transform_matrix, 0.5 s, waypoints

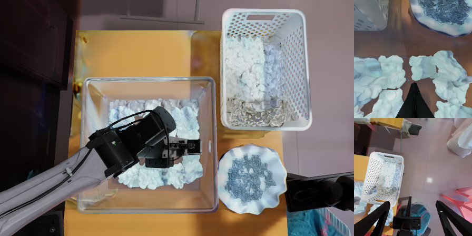R 278 -447 319, 47 1 -88, 1 -100 0, 92. L 165 -25 25, -12 -52 -84, -99 15 5, 0. Camera 165 -30 651, 13 -1 -99, -13 -99 0
right matrix: 0.881 0.014 0.473 0.278 0.013 -1.000 0.007 -0.447 0.473 0.000 -0.881 0.319; gripper: 0.092
left matrix: -0.101 -0.988 -0.120 0.165 -0.839 0.150 -0.524 -0.025 0.535 0.048 -0.843 0.025; gripper: 0.000

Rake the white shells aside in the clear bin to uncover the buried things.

left matrix: -0.113 -0.988 -0.105 0.169 -0.804 0.153 -0.575 -0.040 0.584 0.019 -0.812 0.023
